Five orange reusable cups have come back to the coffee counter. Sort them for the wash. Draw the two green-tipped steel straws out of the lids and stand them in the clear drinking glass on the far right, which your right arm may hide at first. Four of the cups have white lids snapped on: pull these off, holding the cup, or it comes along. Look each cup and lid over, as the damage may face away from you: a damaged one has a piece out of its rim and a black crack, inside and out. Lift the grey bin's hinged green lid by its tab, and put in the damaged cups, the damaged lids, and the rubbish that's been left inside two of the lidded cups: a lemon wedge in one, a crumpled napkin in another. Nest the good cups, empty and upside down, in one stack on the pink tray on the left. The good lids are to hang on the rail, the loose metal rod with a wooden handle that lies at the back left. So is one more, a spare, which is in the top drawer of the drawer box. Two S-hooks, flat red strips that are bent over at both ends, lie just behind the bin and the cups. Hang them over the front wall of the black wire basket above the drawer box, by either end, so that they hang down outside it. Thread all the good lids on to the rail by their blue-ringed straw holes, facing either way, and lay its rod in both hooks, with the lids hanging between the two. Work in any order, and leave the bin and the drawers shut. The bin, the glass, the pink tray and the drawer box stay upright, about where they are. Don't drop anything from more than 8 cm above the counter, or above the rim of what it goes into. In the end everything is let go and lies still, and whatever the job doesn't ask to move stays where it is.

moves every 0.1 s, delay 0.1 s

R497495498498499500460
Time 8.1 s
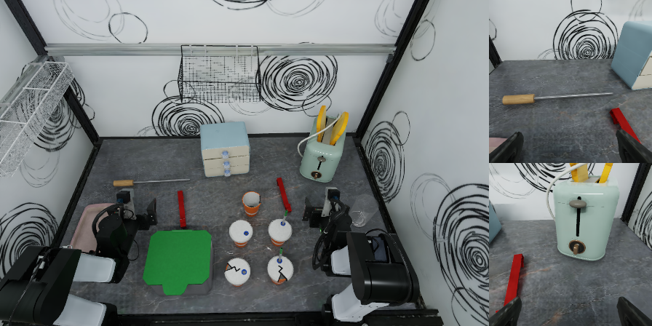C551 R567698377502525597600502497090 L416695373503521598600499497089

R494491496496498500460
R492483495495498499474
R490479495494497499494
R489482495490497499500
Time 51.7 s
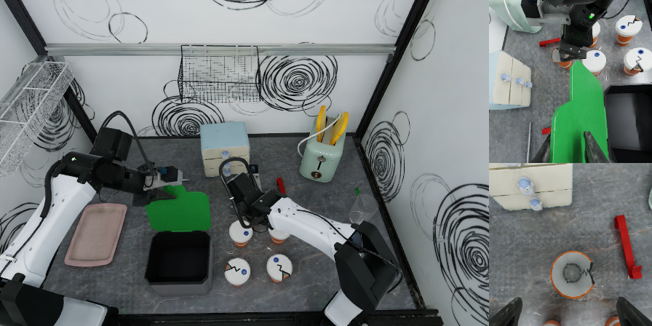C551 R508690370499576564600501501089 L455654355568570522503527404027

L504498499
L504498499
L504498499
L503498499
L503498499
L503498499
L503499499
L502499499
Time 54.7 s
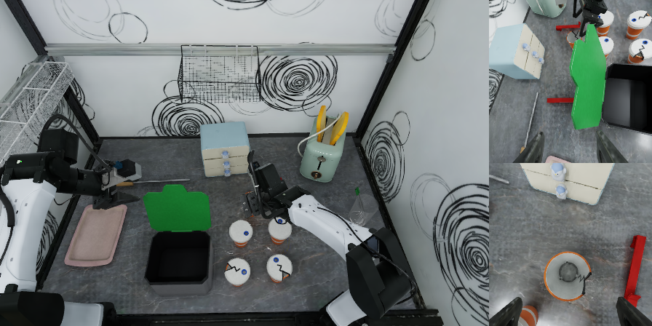C551 R512691372474580554590500543089 L431648352564569533523524406049

R497490501504477503500 L467522475491489499500
R497489501504482503500 L478516479493493499500
R496490501504482503500 L484519477493494499500
R497491501504480503500 L486524474492493499500
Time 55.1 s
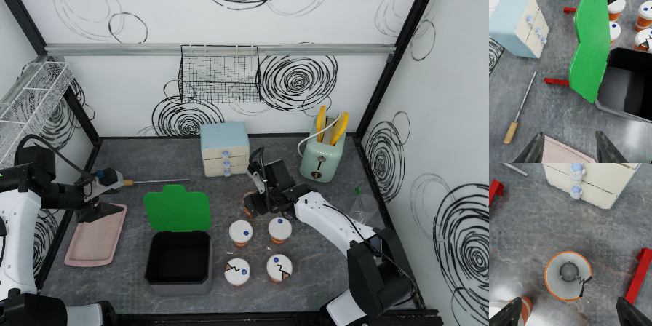C551 R512691373465580549582500558089 L420654348560571537535519408049

R498491502504479503500 L483531469490491499500
R498492502503483503500 L488522476493494500500
R497493502502482503500 L490522477493495500500
R497495501502481502500 L491523477493495501500
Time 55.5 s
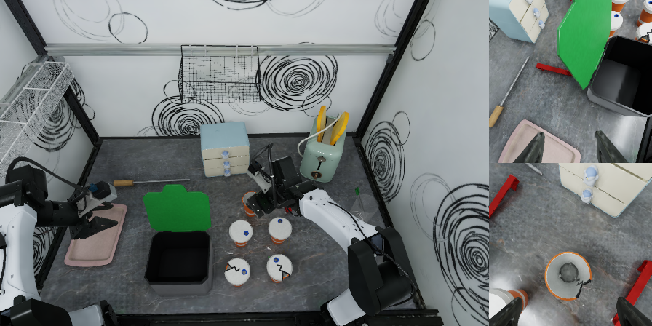C551 R513690373457579545572500569089 L415661341558572539545512411049

R498495501502481502500 L490526476492494500500
R498496500502483502500 L492520480493496501500
R497496499501483502500 L492517483493497502500
R498495499501484503500 L493515484494498502500
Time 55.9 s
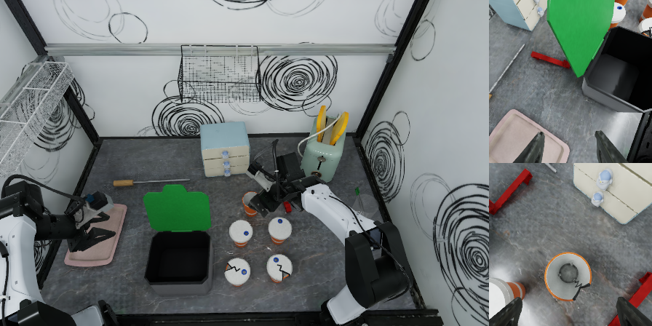C551 R513690374451579538562500579089 L413667336556573539551507414049

R498495499501486503500 L494515483494498502500
R499496498501487503500 L496514484494498502500
R498496498501488503500 L497512485494499502500
R498495499501490503500 L497510487494499502500
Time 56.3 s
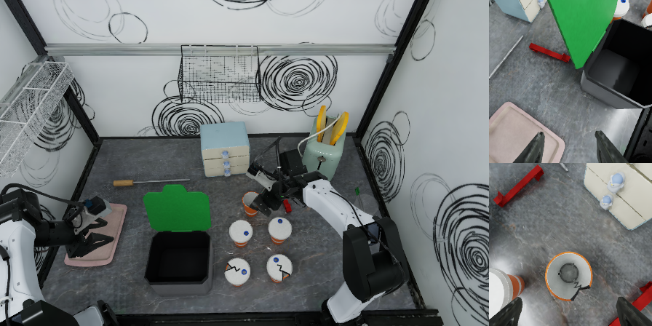C551 R514691374447578533553500585089 L411670334555574539554504416049

R498495499501491503500 L496510487494499502500
R499495499500491503500 L497511486494499502500
R499496500500491503500 L497511486494499501500
R499496500500493503500 L498508488495500501500
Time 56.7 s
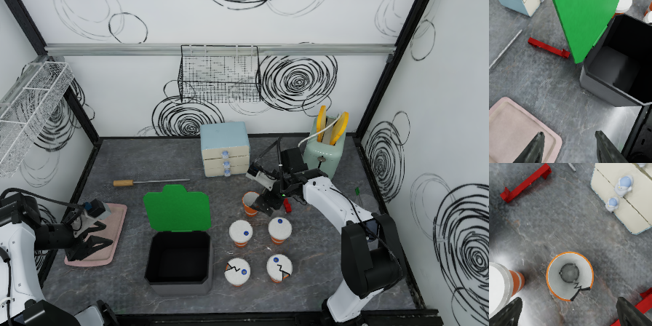C551 R514691375445578529547500588089 L410672332554575539556503417049

R499496498500494503500 L499506489496501501500
R498495497500496503500 L501505490496502501500
R498494499500497503500 L501505490496502501500
R499494500501497503500 L501505490495501501500
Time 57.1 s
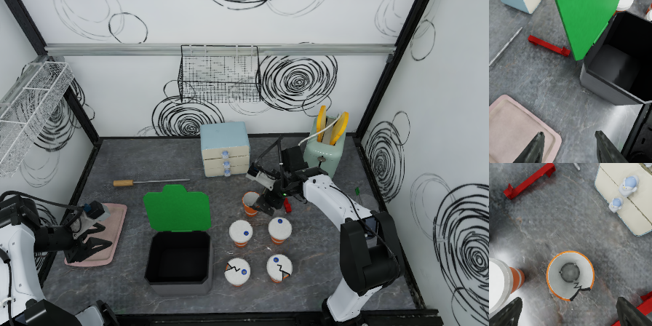C551 R514691374445579527544500590089 L410673332553575540557503418049

R499494500501497503500 L501505490495501501500
R499494500500498503500 L501505490495501501500
R499494499500498504500 L501505490495501501500
R499494500500498504500 L501505490495501501500
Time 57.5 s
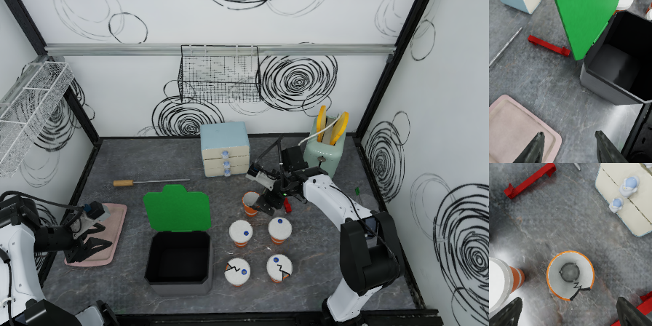C551 R514691374445579527543499590089 L409673332553575539556503418049

R499495500500498504500 L501505490495501501500
R498495500500498503500 L502504491496501500500
R498495500500498503500 L502502493497501500500
R498495500500498503500 L501501496
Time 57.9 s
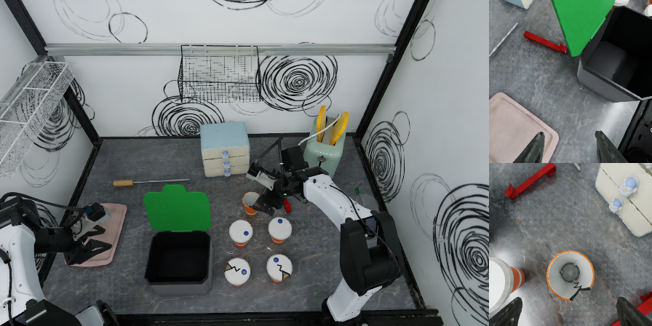C551 R514691374444579527543500590089 L410674330553576537556501417049

R498495500500498503500 L500500498
R498495500500498503500
R498495499500498503500
R499496499500498503500
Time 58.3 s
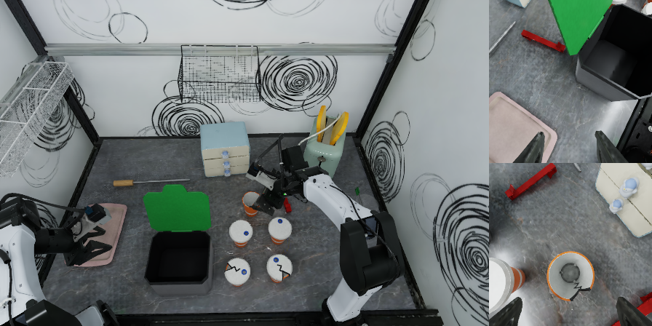C551 R514691374444578527543500590089 L410674330553577536556501417049

R500497499
R500498500
R500498500
R500498500
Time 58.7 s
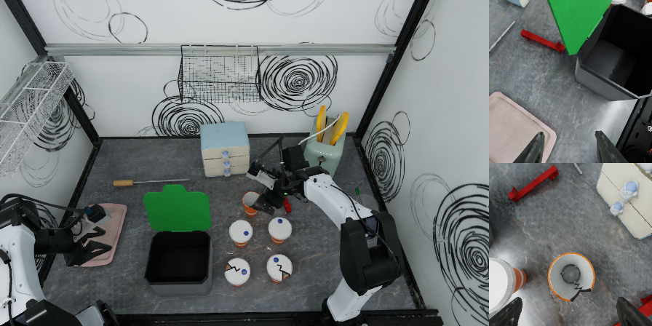C551 R513690374443578526542501591089 L410674330553577536555500417049

R500498500
hold
hold
hold
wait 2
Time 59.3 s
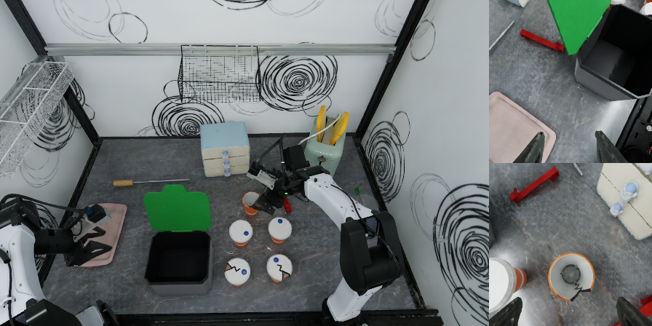C551 R514690374442577526541501591089 L410674330553577536555500417049

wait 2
R493506503
R487511506
R481519509
R479521511
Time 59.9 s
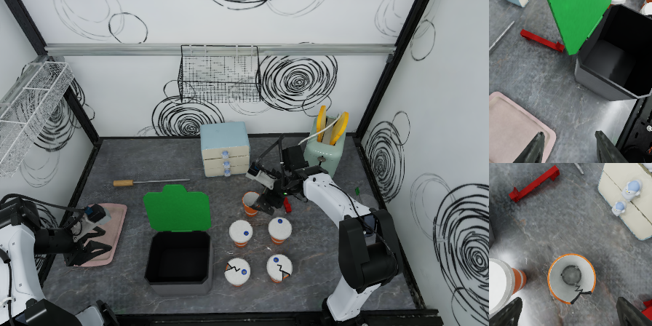C551 R512692375441577524541502591089 L410674330553577536555500417049

R482517511503502500500
R490516509503503499500
R495515507503503499500
R498519503502503499500
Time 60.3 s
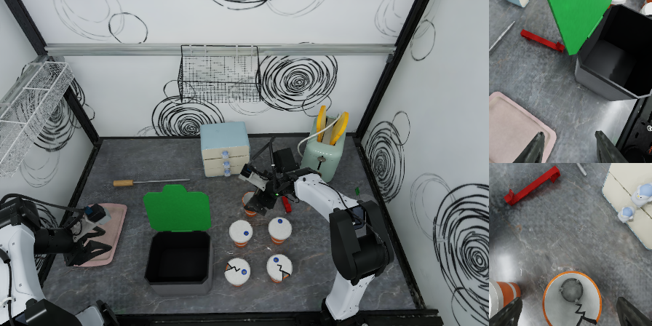C551 R507696377440576525540502592089 L410674330553577536555500417049

R499521500
R499518499
R498515500
R498515500
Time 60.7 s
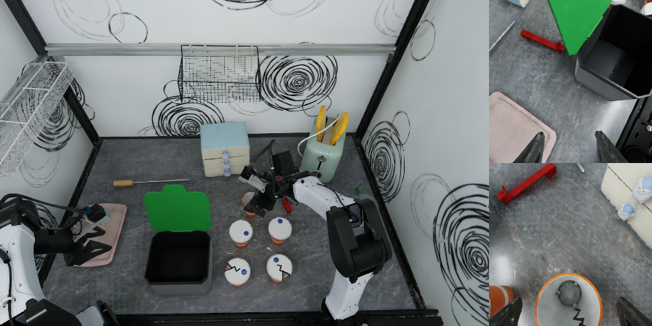C551 R507700378440576526541501591089 L410674330553577536555500417049

R499517498
R500519497
R500516497
R499512498
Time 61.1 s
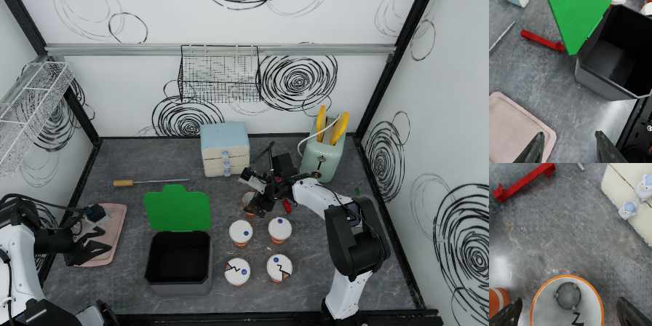C551 R507702378440576526541501591089 L410674330553577536555500417049

R499510498
R499509497
R500510497
R500510496499501498500
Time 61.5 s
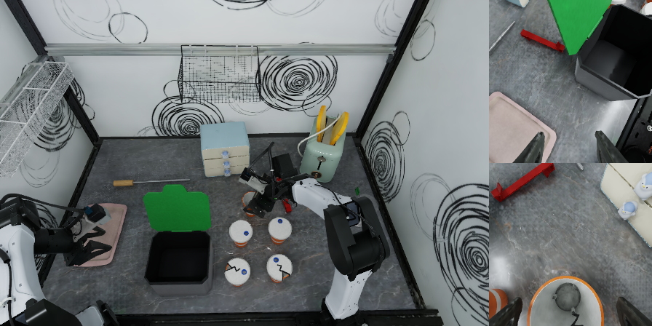C551 R507702379440575527541500591089 L410674330553577536555500417049

R500510496499501498500
R500510496499501498500
R500510496499501498500
R500510496499501498500
R500509497
R500506498
hold
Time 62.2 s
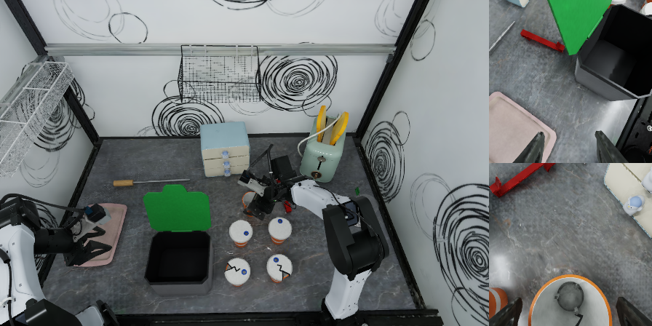C551 R507704378441577526541501591089 L410674330553577536555500417049

hold
hold
hold
hold
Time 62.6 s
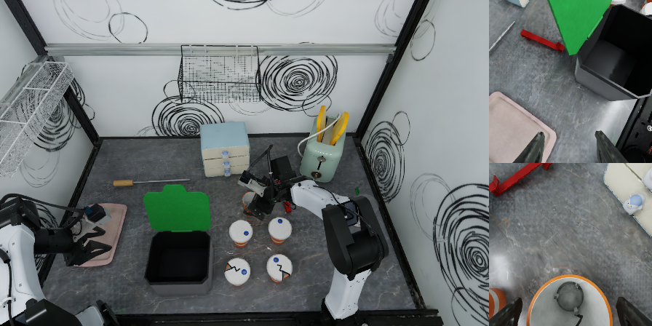C551 R507705378442577526542501591089 L410674330553577536555500417049

hold
hold
hold
R500499500500500500461
R500499500500500500461
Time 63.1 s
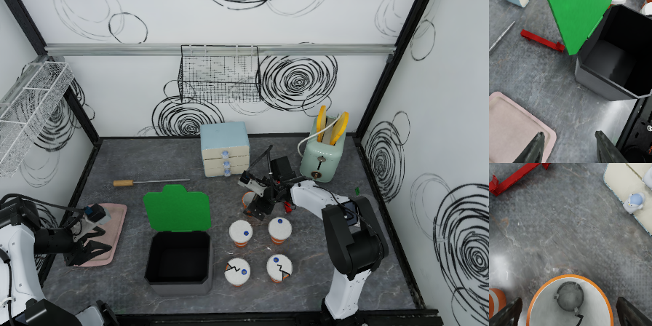C551 R507705378442577526542501591080 L410674330553577536555500417049

R500499500500500500479
R500499500500500500485
R500499500500500500485
R500499500500500500485
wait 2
R500491500
R500482500
R500466500
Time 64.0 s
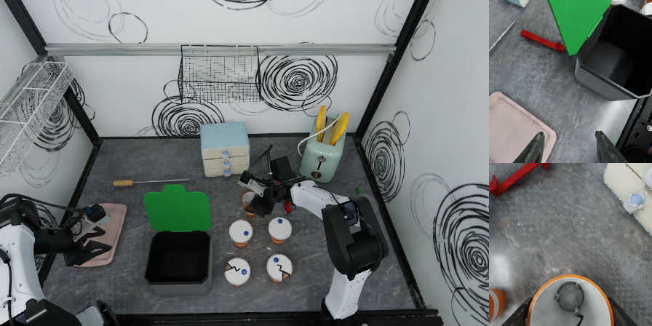C551 R507705378442577526542501591066 L410674330553577536555500417049

R500450501
R498434500
R498427497
R498437483501498500490
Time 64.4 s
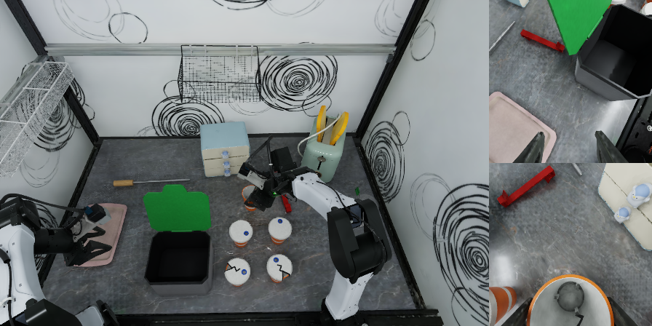C551 R506694379442577526542501591066 L410674330553577536555500417049

R497450471499497499490
R496465458497496498490
R494472454497495498490
R495475456499495499490
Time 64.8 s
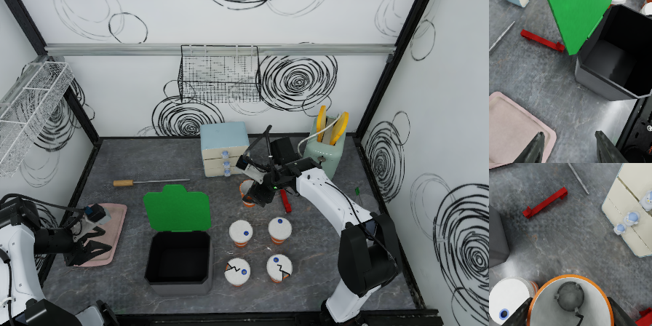C551 R504680371441577525539500592066 L410674330553577536555500417049

R495478456499496499490
R495483454498496498490
R494484454498496498490
R498488466498497498490
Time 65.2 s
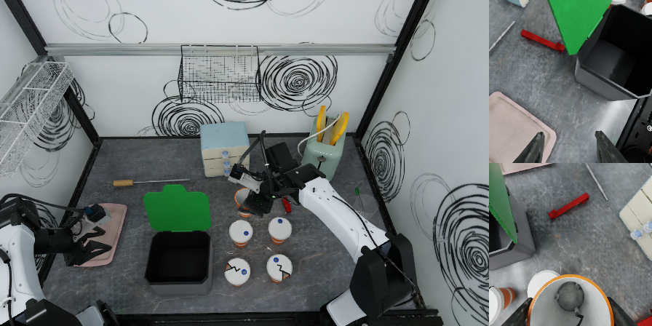C551 R501673358440578521532499595066 L410674330553577536555500417049

R495488468499498499490
R490489467499497498490
R483487461499496498490
R489488470499497499490
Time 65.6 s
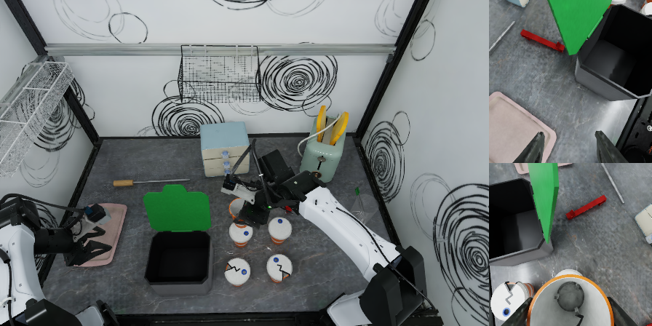C551 R497671347441579517527500596066 L410674330553577536555500417049

R486488477500498500490
R480488479500498500490
R471486476501497500490
R477485483
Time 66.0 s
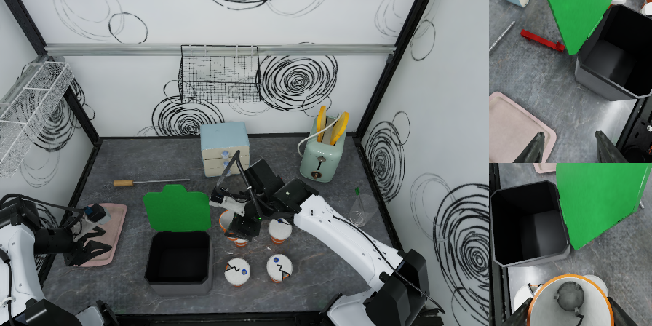C551 R490670338441580512521501598066 L410674330553577536555500417049

R474486492501500501490
R469490496501500500490
R460491495501498500490
R468492495
